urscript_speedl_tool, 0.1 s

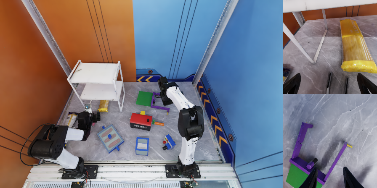R 184 746 556, 20 93 31, 25 26 -93, 43. L -382 808 502, -17 41 90, 98 14 13, 97. Camera 879, 0 76 64, 100 1 0

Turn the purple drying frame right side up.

speedl(in_tool([-0.024, -0.017, 0.028, -0.35, -0.26, 0.53]), a=5) # right
rq_move(144) # right
speedl(in_tool([0.000, 0.000, 0.000, 0.00, 0.00, 0.00]), a=5) # left
rq_move(1) # left
